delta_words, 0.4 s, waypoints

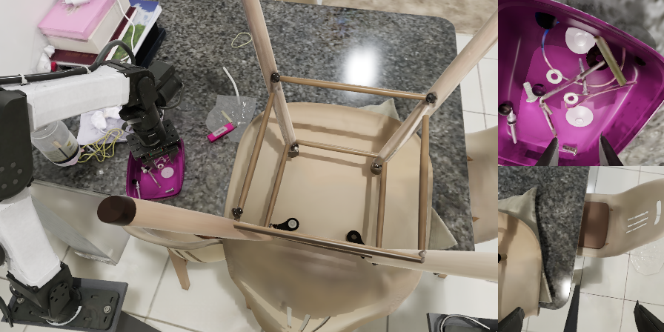R 471 392 320, 3 87 50, 100 1 -9, 92. L -232 660 437, -1 100 -2, 89 2 46, 32. Camera 707, -4 84 54, 100 5 0

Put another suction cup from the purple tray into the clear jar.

R right 0 tipaway 0 L left 1 down 18 near 6 tipaway 0 open 1
